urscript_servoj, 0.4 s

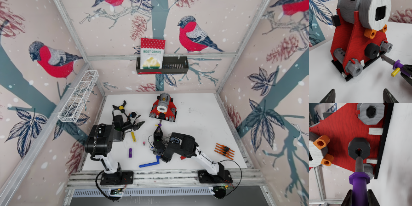R joints 67 141 57 87 72 86, 324 33 59, 100 -10 0, 0 -1 -100, 18. L joints -2 101 29 53 53 19, 370 166 121, 57 -80 -21, -82 -57 -7, 59. Camera -124 54 897, 64 1 -77, -1 -100 -2
servoj([1.1624, 2.4612, 1.0030, 1.5244, 1.2544, 1.5036]) # right
rq_move(206) # right
servoj([-0.0333, 1.7587, 0.5076, 0.9271, 0.9191, 0.3332]) # left
rq_move(92) # left

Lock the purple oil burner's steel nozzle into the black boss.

servoj([1.1009, 2.4685, 1.0074, 1.5329, 1.1751, 1.5130]) # right
rq_move(242) # right
rq_move(91) # left
